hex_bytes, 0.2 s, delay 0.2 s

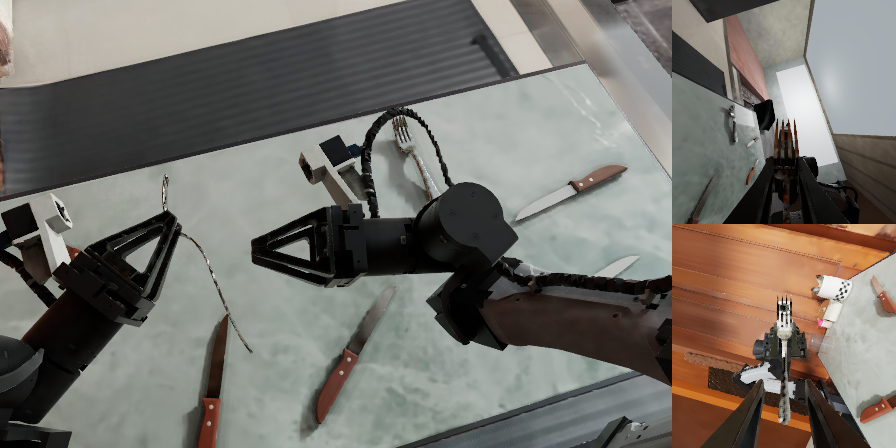R -68 446 196, -99 -13 -10, -15 97 20, 43. L -159 429 212, 59 -9 81, 15 -97 -21, 25. Camera 701, 0 89 45, 100 0 0

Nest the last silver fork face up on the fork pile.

8008038677FB80B8058CB800800800800800800FFF
